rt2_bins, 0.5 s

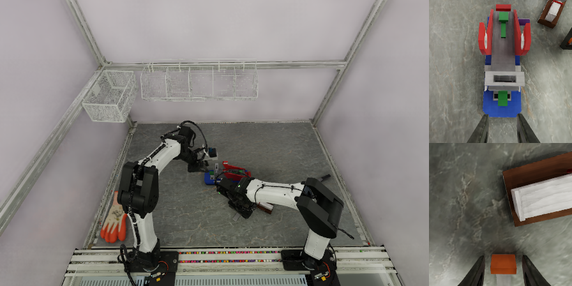R 195 -61 17, 11 -9 -99, -64 -77 0, 43. L 359 95 111, -1 -61 -79, -100 0 1, 31. Camera -118 54 881, 63 0 -78, -1 -100 -1

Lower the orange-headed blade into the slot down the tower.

0 126 120 153 121 129 124 132 128 128 128 128 128 128 165
